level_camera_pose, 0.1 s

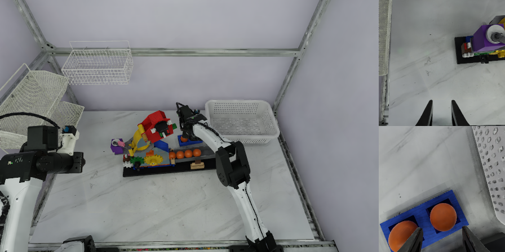R 41 837 652, 13 87 48, 98 -4 -20, 49. L -370 623 363, 0 85 52, 100 -1 2, 21. Camera 891, 1 76 65, 100 -1 0
R510709413513587548598496480049 L407656341500585552600499502021

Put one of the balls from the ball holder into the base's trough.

R511710414513587547598496480050 L407656341500585552600499501021
